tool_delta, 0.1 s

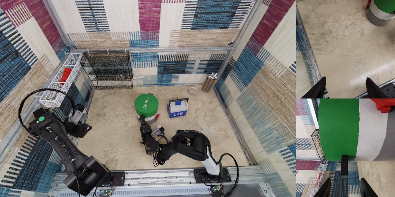R -40 759 405, -24 0 97, 0 100 0, 47. L -347 622 319, 22 82 52, 92 0 -39, 67. Camera 882, -1 78 63, 100 1 0

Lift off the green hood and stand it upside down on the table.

R499497527500500500499 L500500500500500500501
